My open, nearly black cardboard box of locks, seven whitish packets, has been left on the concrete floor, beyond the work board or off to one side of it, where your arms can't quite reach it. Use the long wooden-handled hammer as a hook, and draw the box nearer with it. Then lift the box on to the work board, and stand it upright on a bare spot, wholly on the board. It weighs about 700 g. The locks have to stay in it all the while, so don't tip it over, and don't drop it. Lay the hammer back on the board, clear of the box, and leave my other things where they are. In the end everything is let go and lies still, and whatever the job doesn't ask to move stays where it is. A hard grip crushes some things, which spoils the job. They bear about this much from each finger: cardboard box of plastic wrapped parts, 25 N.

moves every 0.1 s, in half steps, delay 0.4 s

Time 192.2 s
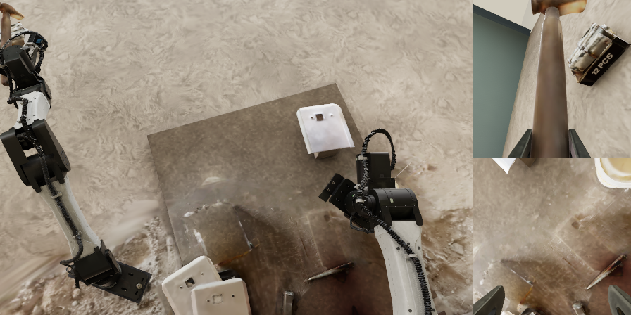C567 R571712315495595530581521446092 L335726426430528566546588512031

L503540503489502499490
L504534501491502499490
L504522501493502498490
L504508501
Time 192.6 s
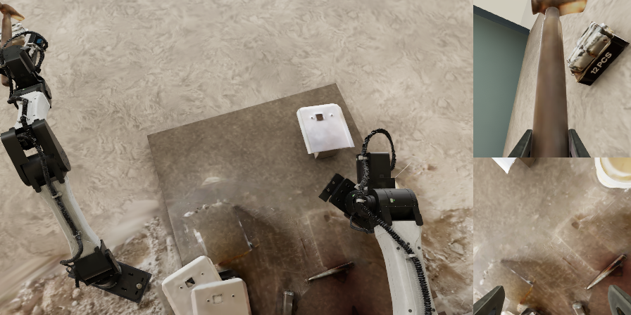C567 R571712315495595530581521446092 L335727426430529566546588511031

L503498501
L503492503
L503492503
L501492502
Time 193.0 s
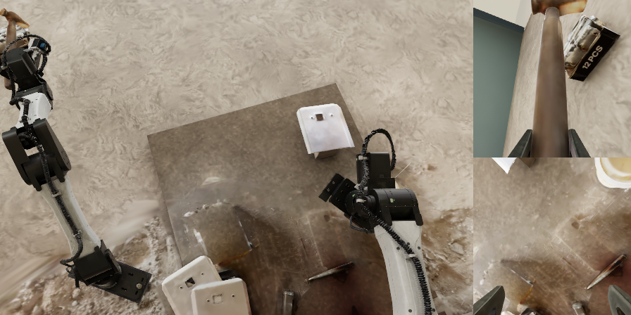C567 R571712315495595530581521446092 L335732426431533564547588506031

L501492502
L501492502
L501492502
L501492502
L501492502
L491494499490494509490
L482498495479490519490
L469496495469482529490
L460506494461476536490
L466526498464478531490
L479542500467482523490
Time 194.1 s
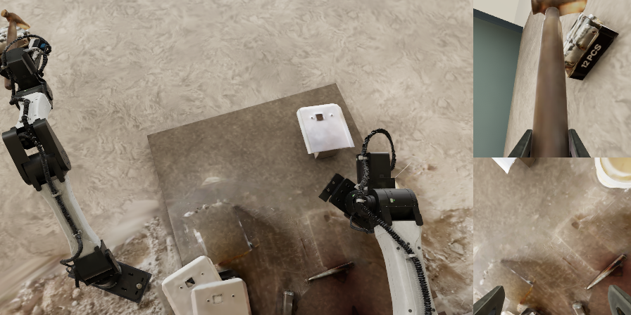C567 R571712315495595530581521446092 L333729426429531563543590504031

L494564500475488514490
L503576501483492507490
L507582502489494504490
L507580502495496504490
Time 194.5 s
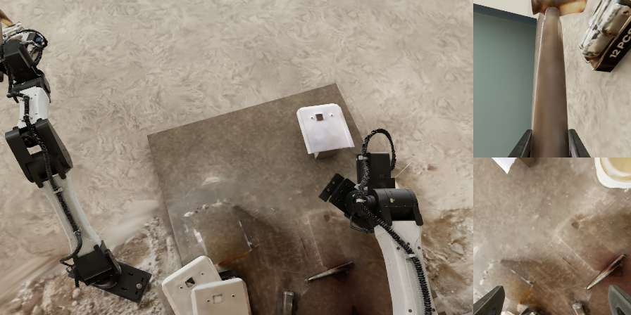C567 R571712315495595530581521446092 L327727428420524555529596500031

L506578500
L505576496501494504490
L511576482496494501490
L519580467492494501490
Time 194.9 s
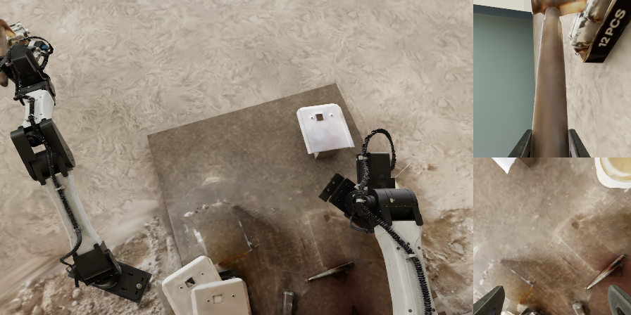C567 R571712315495595530581521446092 L327737428419527552527596493031

L527586447482494497490
L532580437476496497490
L535544432480502496490
L541542418472508492490
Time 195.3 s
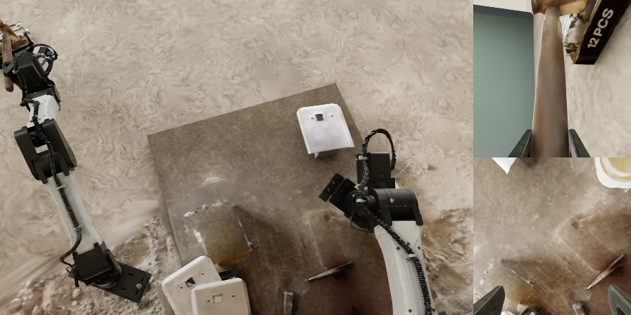C567 R571712315495595530581521446092 L328748426419527551527596492031

L544544402471516488490
L544550389472524486490
L546558382471528482490
L544564377471530480490
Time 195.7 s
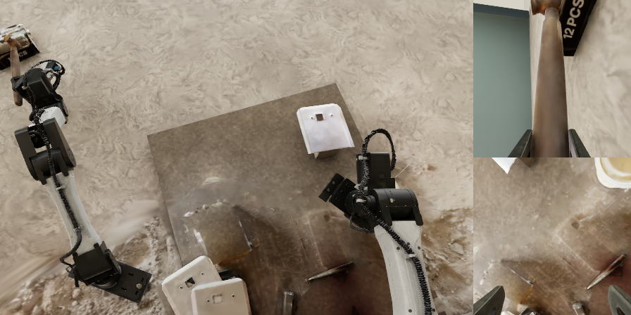C567 R571712315495595530581521446092 L331752420419526552527596494031

L551570377471528480490
L558574374468528479490
L564578372468528479490
L571582374467532477490
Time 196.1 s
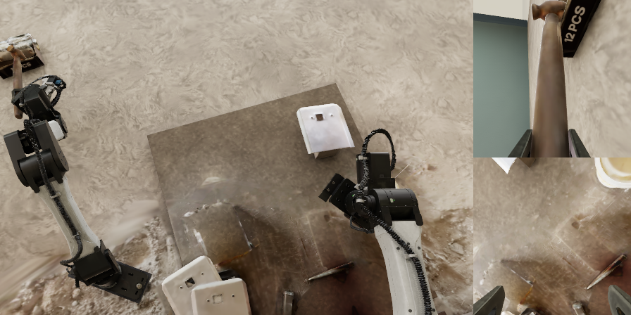C567 R571712315495595530581521446092 L336750406426528561529595492031

L579586374467534475490
L584590374468534472490
L592592374467536471490
L599598376467540469490
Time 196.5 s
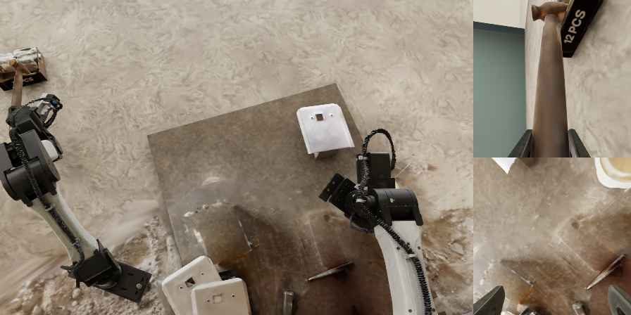C567 R571712315495595530581521446092 L339749390431530566531594490031

L607602375466542467490
L616608377467544462490
L624610376468546460490
L635614377469550455490
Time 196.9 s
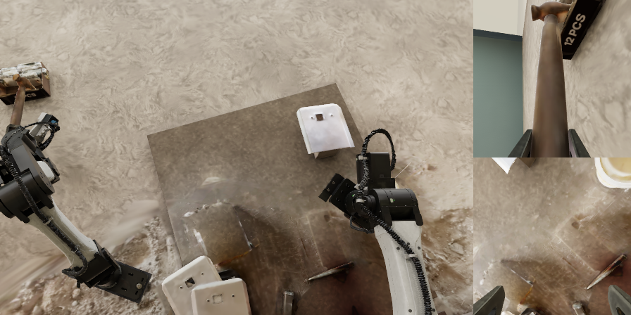C567 R571712315495595530581521446092 L343748372438532572533593488031

L646614380470552451490
L655616381473554448490
L667614386475556443490
L678616386478558438490
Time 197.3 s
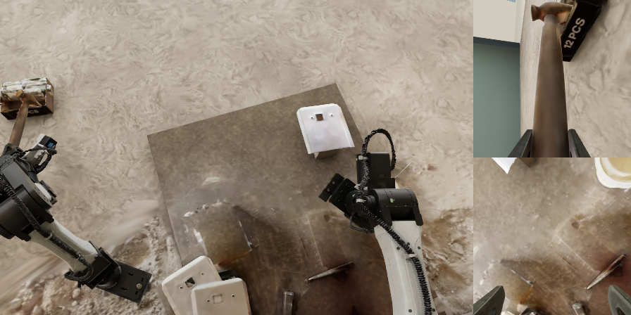C567 R571712315495595530581521446092 L347747356445533577534593485031

L686608392485556433490
L693604394489554428490
L688598406495550426490
L686590424502546426490
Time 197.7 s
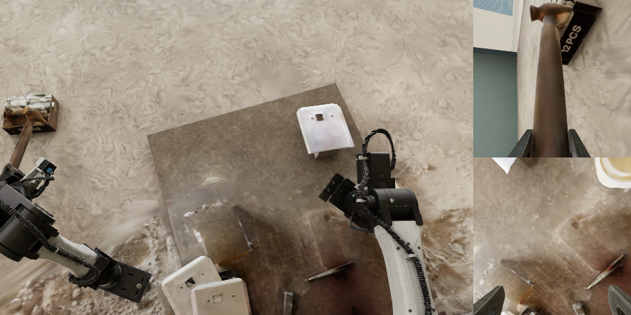C567 R571712315495595530581521446092 L352746340454535582534592480031

L676590446503538424490
L667588463505532425490
L642578490503524430490
L618566508501520432490
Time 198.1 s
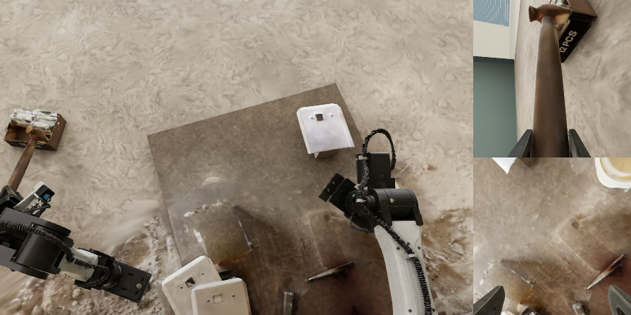C567 R571712315495595530581521446092 L354745326459536584533591477032

L609544513500518433490
L604524515500518435490
L605496515503518436490
L602470516506520439490
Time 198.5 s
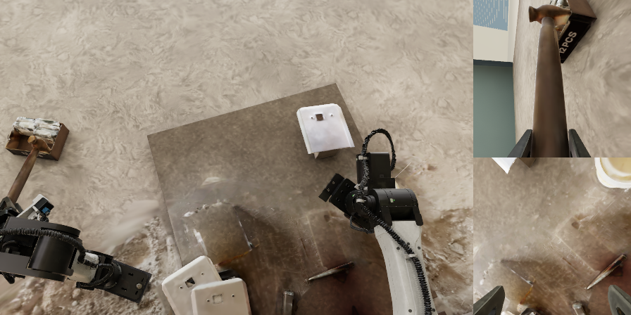C567 R571712315495595530581521446092 L356745321461538584534591475031

L592446519510522446490
L585432521512522452490
L576446522512522460490
L567460520512522467490
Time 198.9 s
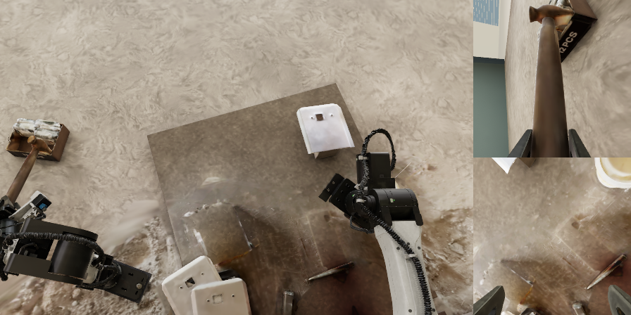C567 R571712315495595530581521446092 L357739320461544581540587472031

L569494520512520465490
L569514518511520461490
L571524517511520461490
L568522516511520463490
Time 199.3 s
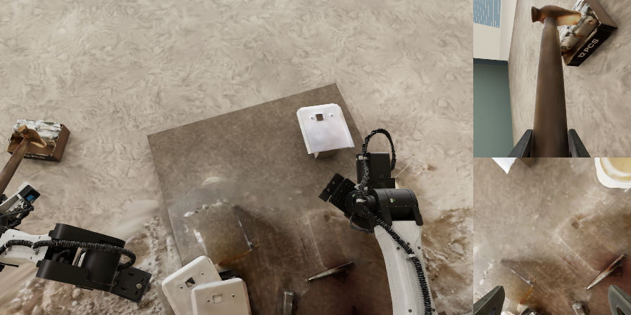C567 R571712315495595530581521446092 L356723321462542582538588472031

L564520517512518467490
L564518517512518467490
L560516517511518469490
L557516513510516472490
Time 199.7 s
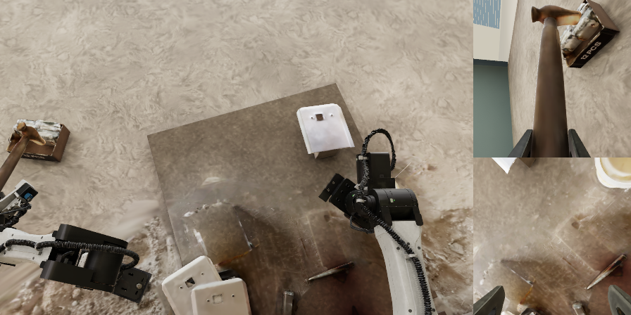C567 R571712315495595530581521446092 L357723322463544582540587472031

L547514510509512474490
L538512507506510479490
L528512503505506484490
L520512502502504487490
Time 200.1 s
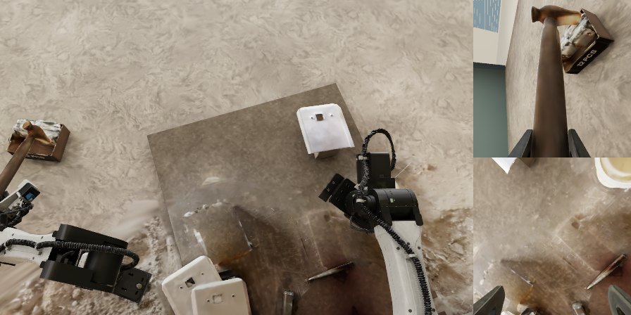C567 R571712315495595530581521446092 L361724323470543585544585472031

L511512501499502492490
L506510500
L504508499
L502508499
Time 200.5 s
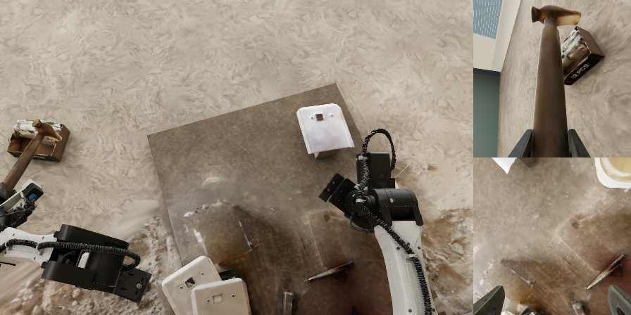C567 R571712315495595530581521446092 L364724324475543587548583473031

L499506498
L499506498
L499504498
L500504500
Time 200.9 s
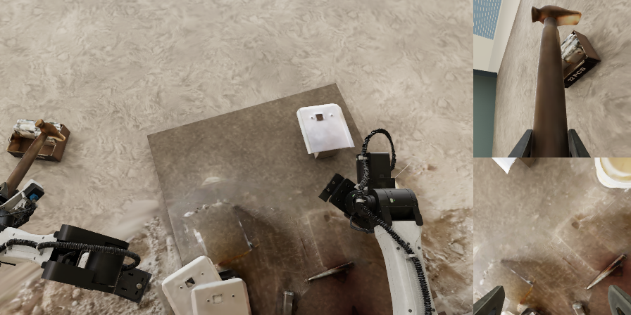C567 R571712315495595530581521446092 L365724324477543587550582473031

L499504498
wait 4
L504502518499500496490
L511502534499498490490
L535504575498504482490
L547502600498506475490
L562496615498508475490
L567494617498506475490
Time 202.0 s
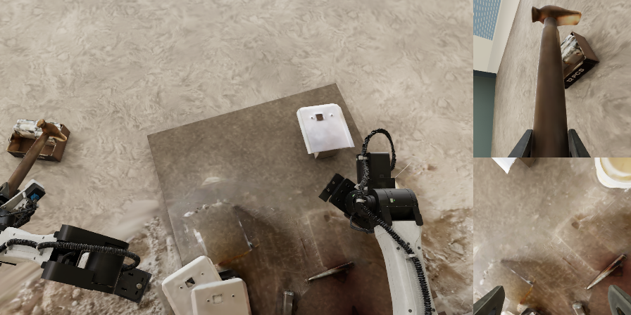C567 R571712315495595530581521446092 L367725326480544587551581471031

L574494613499504477490
L577490610500502479490
L585482603503498482490
L591478599507498483490
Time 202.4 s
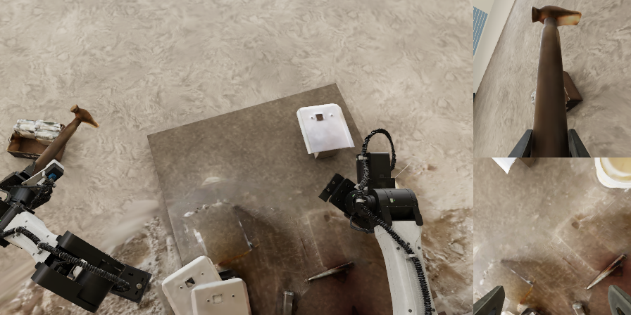C567 R571712315495595530581521446092 L383727344502548588558571460031

L598472590509496482490
L603472585511494482490
L609470572513494481490
L614466566515492481490
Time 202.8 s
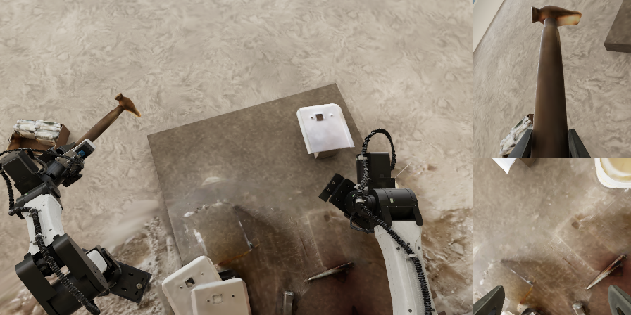C567 R571712315495595530581521446092 L406730358522552583561558447031

L617460557516492478490
L622456553519490475490
L622450541521490472490
L626448533520488471490
